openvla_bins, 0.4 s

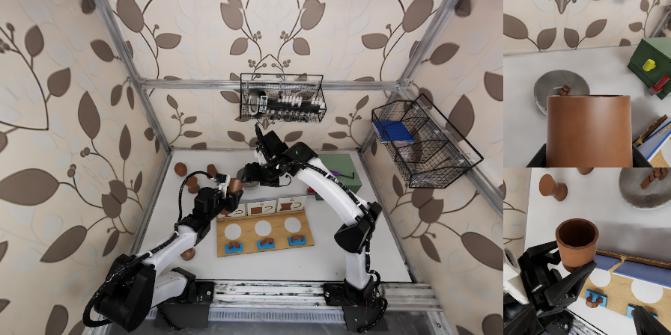R 5 51 758, -51 37 78, 86 16 49, 79. L -69 95 844, 52 -40 76, 85 21 -48, 56. Camera 898, -1 -63 -77

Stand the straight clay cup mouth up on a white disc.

125 128 131 128 126 128 215 136 136 117 150 144 144 136
